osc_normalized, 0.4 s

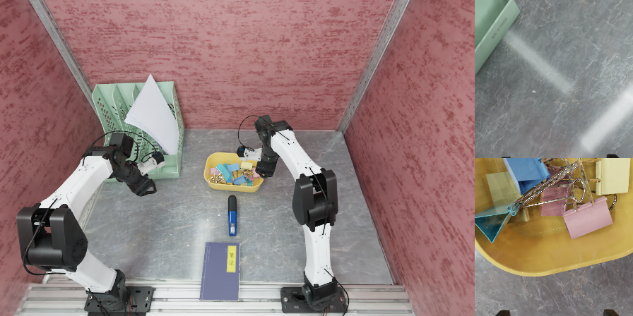R 422 -170 123, 12 3 -99, 95 -28 11, 60. L 339 254 138, 21 -24 -95, -73 -68 2, 60. Camera -117 -64 886, 61 0 -79, 0 -100 0

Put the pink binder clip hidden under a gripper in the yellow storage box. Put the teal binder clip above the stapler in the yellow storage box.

[-0.025, -0.040, 0.056, -0.003, -0.001, 0.002, -0.30, -0.001, 0.007, -0.001, -0.009, -0.002, 0.005, -0.30]
